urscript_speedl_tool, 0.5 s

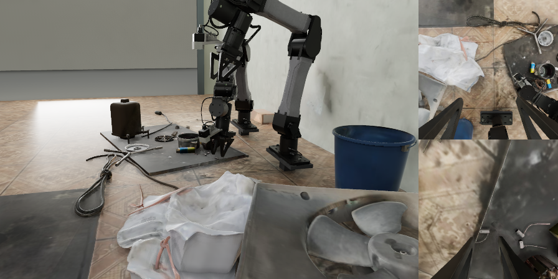R 33 386 1192, -14 98 -15, -76 -1 65, 42. L 24 77 987, -41 91 -10, -22 0 98, 92. Camera 410, 0 27 96, 100 0 0

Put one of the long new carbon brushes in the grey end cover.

speedl(in_tool([-0.005, 0.000, 0.021, 0.00, 0.01, 0.00]), a=5) # right
rq_move(138) # right
speedl(in_tool([0.000, 0.000, 0.000, 0.00, 0.00, 0.00]), a=5) # left
rq_move(0) # left
